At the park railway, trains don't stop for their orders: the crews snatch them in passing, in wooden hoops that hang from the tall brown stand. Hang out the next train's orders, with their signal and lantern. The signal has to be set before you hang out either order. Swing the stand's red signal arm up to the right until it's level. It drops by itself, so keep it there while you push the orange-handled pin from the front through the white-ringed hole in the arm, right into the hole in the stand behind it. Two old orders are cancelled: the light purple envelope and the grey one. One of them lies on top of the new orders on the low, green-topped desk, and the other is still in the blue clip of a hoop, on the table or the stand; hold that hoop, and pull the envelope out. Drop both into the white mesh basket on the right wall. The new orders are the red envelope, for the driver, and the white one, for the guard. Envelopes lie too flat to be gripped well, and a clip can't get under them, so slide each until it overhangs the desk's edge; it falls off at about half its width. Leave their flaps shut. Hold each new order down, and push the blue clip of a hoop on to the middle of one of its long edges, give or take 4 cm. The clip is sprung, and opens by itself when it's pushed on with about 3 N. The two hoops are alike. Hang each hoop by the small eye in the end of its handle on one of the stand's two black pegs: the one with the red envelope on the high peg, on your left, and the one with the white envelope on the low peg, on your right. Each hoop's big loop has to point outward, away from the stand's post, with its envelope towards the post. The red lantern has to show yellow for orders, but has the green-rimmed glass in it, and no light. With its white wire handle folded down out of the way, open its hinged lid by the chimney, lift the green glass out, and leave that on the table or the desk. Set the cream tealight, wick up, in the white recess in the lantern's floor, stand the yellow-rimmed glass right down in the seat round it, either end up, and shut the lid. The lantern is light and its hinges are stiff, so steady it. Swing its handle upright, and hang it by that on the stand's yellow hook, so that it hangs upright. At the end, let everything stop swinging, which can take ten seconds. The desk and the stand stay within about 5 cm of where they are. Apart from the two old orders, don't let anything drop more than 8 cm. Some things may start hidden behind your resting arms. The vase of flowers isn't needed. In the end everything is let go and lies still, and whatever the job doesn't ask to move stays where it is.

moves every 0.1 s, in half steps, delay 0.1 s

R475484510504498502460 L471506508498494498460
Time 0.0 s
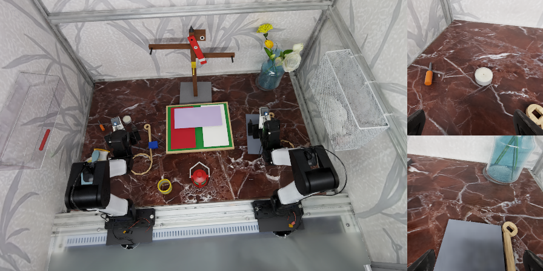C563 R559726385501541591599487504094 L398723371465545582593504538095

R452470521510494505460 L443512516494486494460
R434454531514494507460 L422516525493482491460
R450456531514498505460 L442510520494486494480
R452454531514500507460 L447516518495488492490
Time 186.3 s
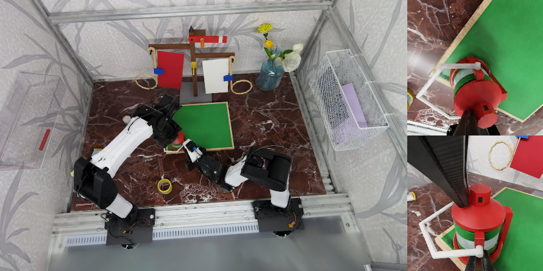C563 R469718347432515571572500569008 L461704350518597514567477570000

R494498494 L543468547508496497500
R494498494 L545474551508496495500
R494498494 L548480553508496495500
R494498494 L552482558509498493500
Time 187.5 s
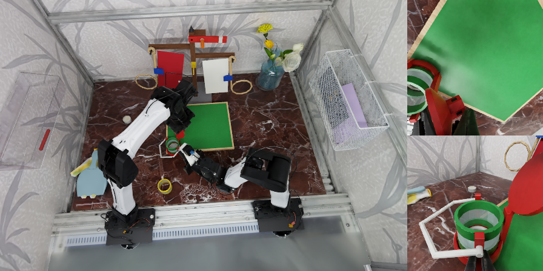C563 R464718340423515562563499578008 L472701361514598511569482570000

R531500544498526502494 L503464508504494496500
R531500542498524502494 L507434511506496494500
R528500536498522502494 L509414511507496492500
R520500525498518502494 L506414502504496494500
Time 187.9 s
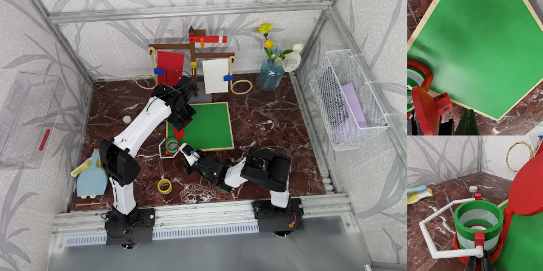C563 R465718342424515564564499576008 L474695364517597516568477569000

R513500515500512502494 L493432485500496496500
R507500509500508500494 L484444475498496496500
R504500502 L463464453503496492500
L448466440511496485500
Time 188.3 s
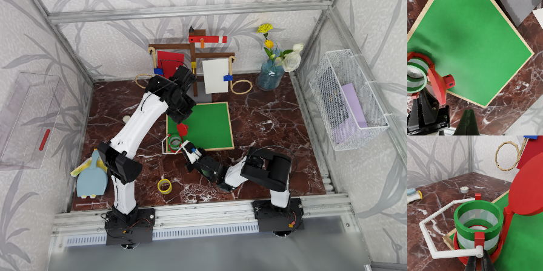C563 R467718345429514569569499572008 L475685365521596520567471568000

L440472434513496485500
L445470452517496485500
L456500471506498496500
L458536471491498509500
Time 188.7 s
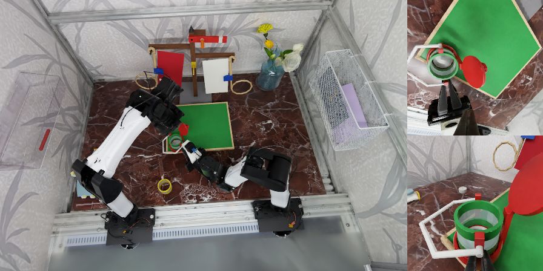C563 R468718345430514570570499571008 L466683352525594522565467568000

L464554475485498517532
L464560475483498519532
L471536486489498515521
L474536492491496515500
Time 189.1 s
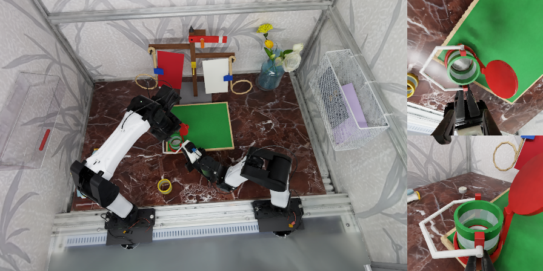C563 R468718345430514570570499571008 L462691348519597514567477570031

L480536499491496515500
L480546499489496517500
L484536501491496515500
L484530501493496514500
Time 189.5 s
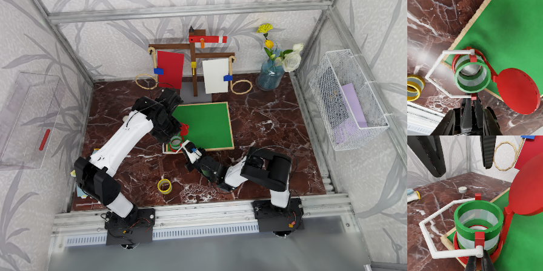C563 R468718345430514570570499571008 L461697348514599509568484571032

L484524501495496512500
L484524499493496512500
L484526499493496512500
L484524499493496512500
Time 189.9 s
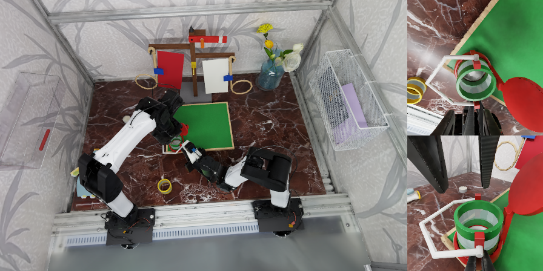C563 R468718345429515569570499571008 L461700348511599506569488572032

L484524499495496512500
L486522499495496512500
L486518499495496512500
L488512499497496510500
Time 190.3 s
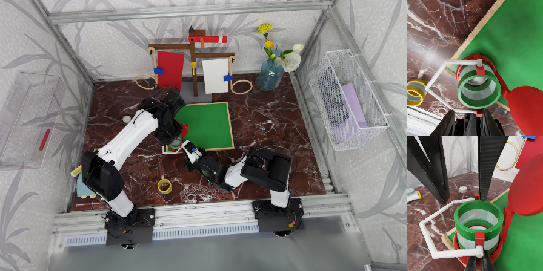C563 R468718345429515569570499572008 L460703348509600504569491572032

L488506499497496508500
L488504497500496506500
L488504497498496506500
L488504497498496506500
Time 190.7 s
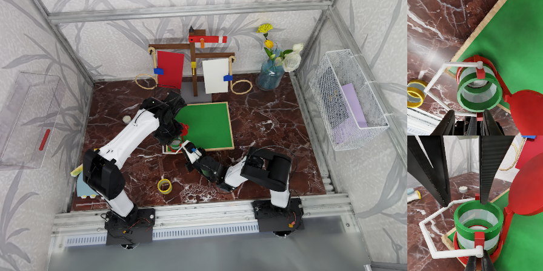C563 R468718345429515569570499572008 L460704348508600503569492572032

L488502497498496506500
L490502497498498506500
L492500495
L494500496
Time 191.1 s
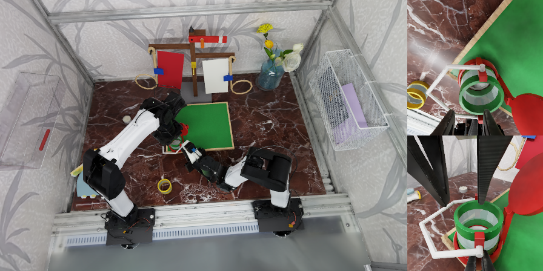C563 R468718345429515569570499572008 L459704348506600504569493572032

L498498498
hold
hold
L502496502
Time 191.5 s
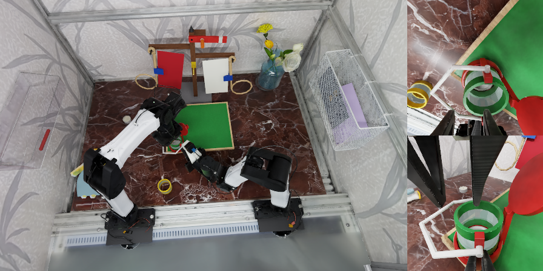C563 R468718345429515569570499572008 L458705347504600502568496573032

L502496502
L502496502
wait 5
L496502496496500504500
L492504493491500507500
L492516493491500507500
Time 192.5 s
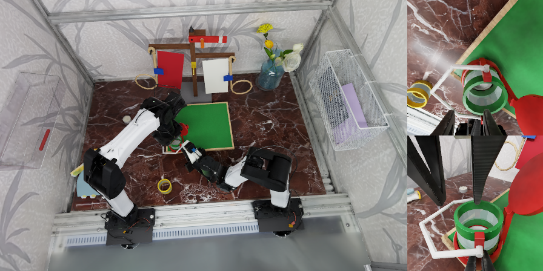C563 R468718345429515569570499572008 L458704347504600502568496573032

L492526493494500506500
L494532494
L494538494
L498540500
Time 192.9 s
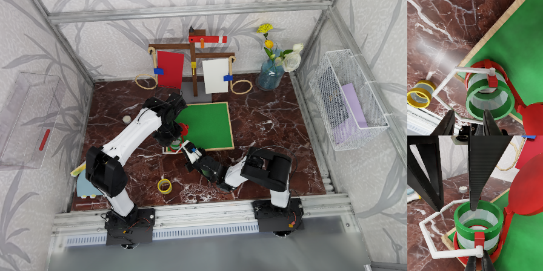C563 R468718345429515569570499572008 L458707347502600498568500573032

L500540502
L502528504
L502518504
L502510506502500500469
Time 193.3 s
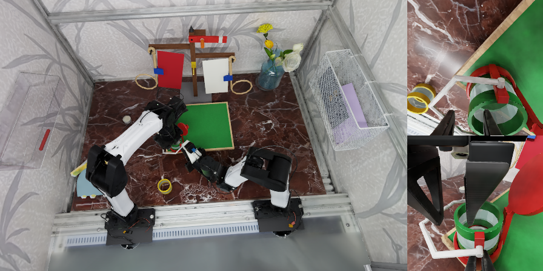C563 R468718345429515569570499572008 L458711346501600498568501573032

L500510502500500500469
L498510502500500500487
L500510502
L502510500500500500495
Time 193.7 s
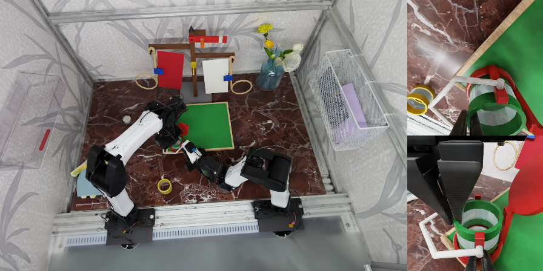C563 R468718345430515569570499571008 L457711346501600498568501573006

L502510500500500500495
L502508500
L500510500
L500496500
L500484500
L500472500
L500458500
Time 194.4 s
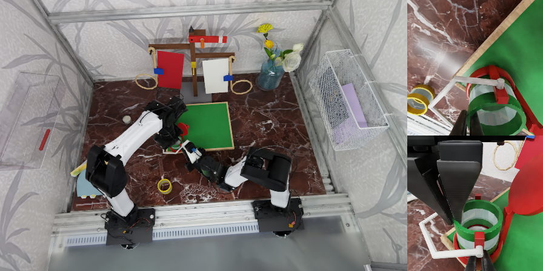C563 R468718345430515570570499571008 L457711347501600498568501573006

L492442493504500496495
L485432483507500492495
L480424475509500489496
L478410470513500487496
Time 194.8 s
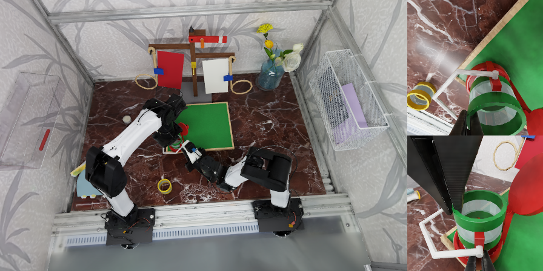C563 R468718345429515569570499571008 L457707346502600500568499573006

L466418498509508491496
L458430527502514496495
L452444551498520500495
L446472554494524504495
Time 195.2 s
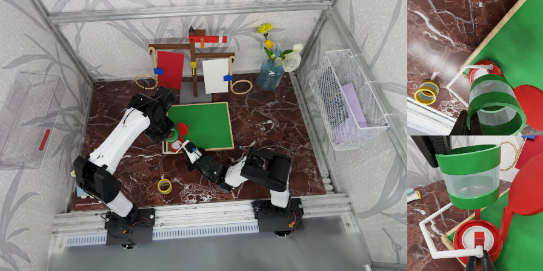C563 R468718345429515569570499572008 L452695349506600506569491572006

L443496548492530505496
L443504540492530505496
L445514538494530504496
L445520538496530502495
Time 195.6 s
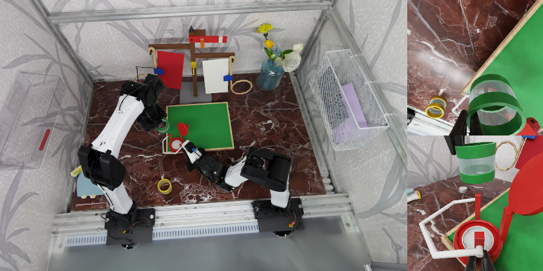C563 R468718345429515569570499572008 L443696359503600503575496566006

L443528540498528502496
L445538542500526500496
L447546542500526500496
L447552538500526500495
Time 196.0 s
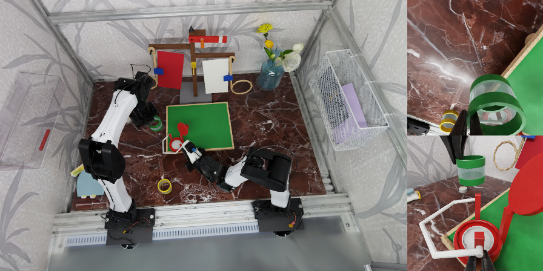C563 R468718345429515569570499572008 L433702365502600500581499558006

L449560535500524500496
L452564531502522500496
L454566531502522500496
L456566531504520500496
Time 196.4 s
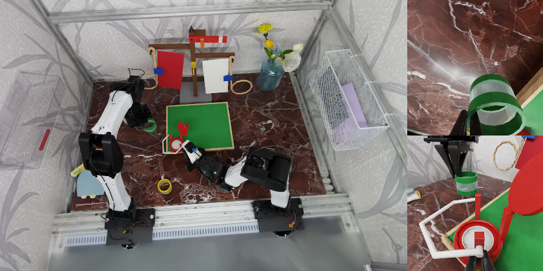C563 R468718345429515569570499572008 L425713369501600497586501551006

L454568533504518500496
L454570531504518500496
L468546526506514500496
L476544522506512500496
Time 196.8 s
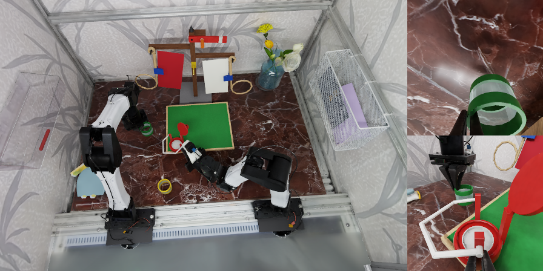C563 R468718345429515569570499572008 L418726372501600495589502545006

L481548521506512498496
L485548517504508498496
L487544511
L495522512
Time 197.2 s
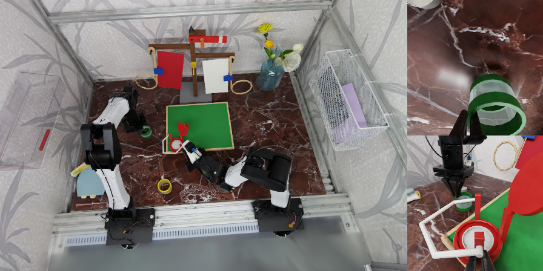C563 R468718345429515569570499572008 L415733374501600496591501542006

L500500500500500500496
L500500500
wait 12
L500500502500500500520
L500500502500502500519
L500500502500502500515
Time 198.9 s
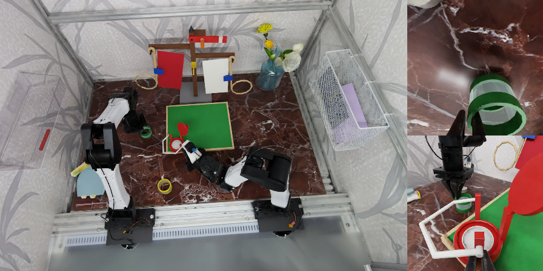C563 R468718345429515569570499571008 L415735373501600495591502542016

L500494502
L500492502
L500492502
L500466502
L500440502
